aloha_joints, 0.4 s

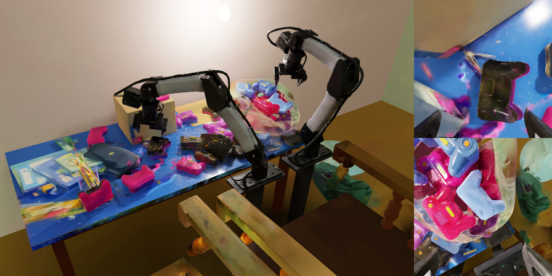R joints 0 69 82 -84 11 29, 228 -168 254, 32 -18 -93, -50 -86 -1, 91. L joints 46 125 113 -68 19 76, 365 439 120, 36 -9 -93, -51 -86 -11, 91. Camera -777 828 864, 72 -42 -55, -50 -86 0
[0.796, 2.177, 1.977, -1.185, 0.339, 1.327, 0.99, -0.005, 1.207, 1.426, -1.471, 0.184, 0.504, 1.00]

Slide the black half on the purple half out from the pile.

[0.805, 2.185, 1.931, -1.130, 0.344, 1.349, 1.00, 0.001, 1.213, 1.438, -1.477, 0.196, 0.504, 1.00]
